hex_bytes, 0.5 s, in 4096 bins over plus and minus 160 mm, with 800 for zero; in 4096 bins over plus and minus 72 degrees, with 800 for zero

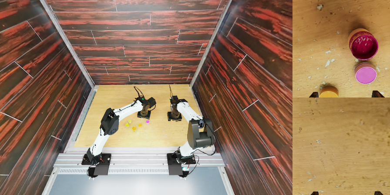R 218 796 382, 1 100 -1, 100 -1 0, 55. L -20 816 421, -1 100 8, 98 3 -21, 55. Camera 884, 0 79 62, 100 0 0

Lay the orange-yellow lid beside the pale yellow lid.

80080080080080080063166B73584C7F97A2808627
